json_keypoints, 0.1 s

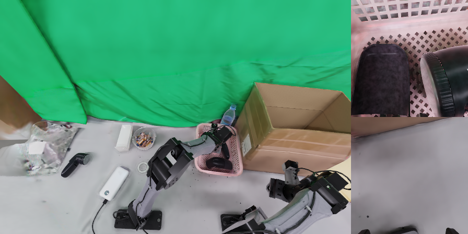R 108 -337 152, 32 -7 -94, -28 -96 -2, 67. L 361 -109 43, 48 -12 -87, -20 -98 3, 18. Camera -66 78 817, 63 1 -78, 4 -100 1
{"right": {"points": [69.3, -328.3, 265.1, 119.8, -295.2, 152.6, 95.6, -379.1, 151.0]}, "left": {"points": [303.4, -94.2, 147.3, 357.1, -127.7, 43.6, 364.8, -90.5, 42.5]}}

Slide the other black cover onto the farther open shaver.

{"right": {"points": [69.4, -328.2, 265.1, 120.0, -295.0, 152.6, 95.8, -379.1, 151.0]}, "left": {"points": [310.6, -94.4, 135.6, 361.7, -125.9, 30.4, 369.0, -93.4, 29.5]}}
